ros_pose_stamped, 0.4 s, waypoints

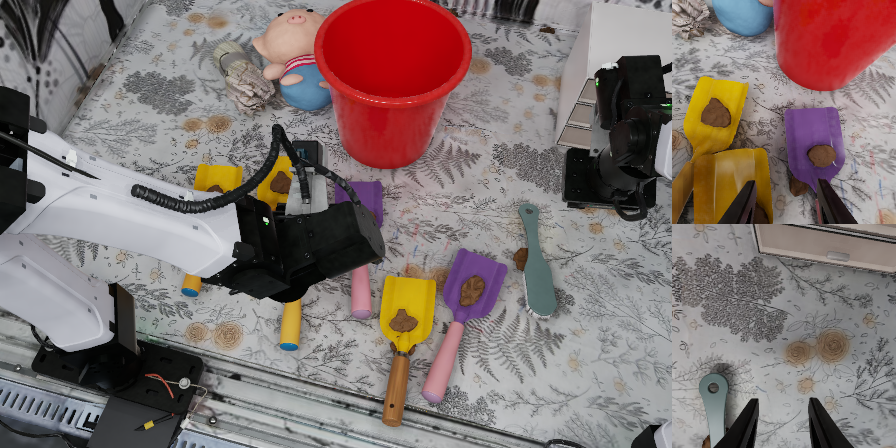R 362 -221 67, 36 -3 -93, 8 -99 7, 37. L 239 110 73, 78 1 -63, 13 -98 14, 42. Camera -148 -19 729, 49 14 -86, 26 -97 -1
right_pose: {position: {x: 0.3617, y: -0.2209, z: 0.0672}, orientation: {x: 0.981, y: 0.048, z: 0.185, w: 0.026}}
right_gripper: {position: 0.0372}
left_pose: {position: {x: 0.2389, y: 0.1102, z: 0.0732}, orientation: {x: 0.898, y: 0.090, z: 0.429, w: 0.037}}
left_gripper: {position: 0.0419}

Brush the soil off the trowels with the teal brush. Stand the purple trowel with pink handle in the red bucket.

right_pose: {position: {x: 0.3403, y: -0.1946, z: 0.0666}, orientation: {x: 0.996, y: 0.062, z: 0.055, w: 0.025}}
right_gripper: {position: 0.0335}
left_pose: {position: {x: 0.1948, y: 0.0721, z: 0.0703}, orientation: {x: 0.897, y: 0.120, z: 0.425, w: 0.011}}
left_gripper: {position: 0.0415}
